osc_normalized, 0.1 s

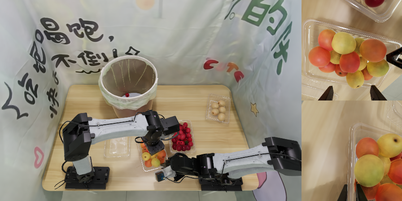R 39 -45 37, 19 63 -75, 86 27 44, 13. L 108 10 107, -1 0 -100, -86 -50 0, 53. Camera -152 21 898, 54 0 -84, 1 -100 1

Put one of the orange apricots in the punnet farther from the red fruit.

[0.000, 0.000, 0.000, 0.000, 0.000, 0.000, 0.79, 0.015, -0.001, -0.071, 0.000, 0.000, 0.000, -0.09]
